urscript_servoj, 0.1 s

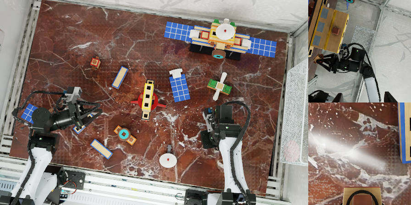R joints 5 87 57 -63 -8 -14, 235 -257 79, -5 14 -99, 33 -93 -15, 31. L joints 1 61 24 29 65 -102, 270 159 238, 44 -89 -5, 30 10 95, 39. Camera 126 -62 1361, 17 3 -98, 15 -99 0
servoj([0.0946, 1.5160, 1.0011, -1.0958, -0.1403, -0.2507]) # right
rq_move(172) # right
servoj([0.0209, 1.0582, 0.4233, 0.5051, 1.1331, -1.7818]) # left
rq_move(151) # left

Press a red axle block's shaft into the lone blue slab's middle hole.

servoj([-0.0404, 1.2599, 0.7558, -0.7067, -0.3605, -0.3475]) # right
rq_move(255) # right
